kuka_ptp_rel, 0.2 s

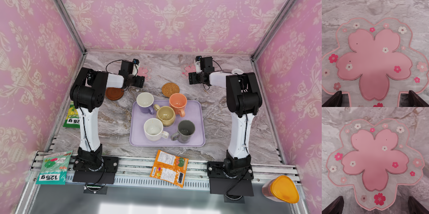R joints 14 125 79 -4 -1 -1, 524 -179 30, 62 15 -77, 23 -97 0, 79. L joints -13 123 70 6 2 2, 507 180 13, 65 -19 -73, -28 -96 -1, 83. Camera -151 -1 841, 49 3 -87, 5 -100 0

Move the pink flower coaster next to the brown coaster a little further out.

R: PTP_REL {A1 0.03, A2 -1.33, A3 0.30, A4 -1.38, A5 0.13, A6 0.19}
R: GRIP(79.7)
L: PTP_REL {A1 -0.01, A2 -0.01, A3 -0.04, A4 -0.03, A5 -0.04, A6 0.09}
L: GRIP(81.7)
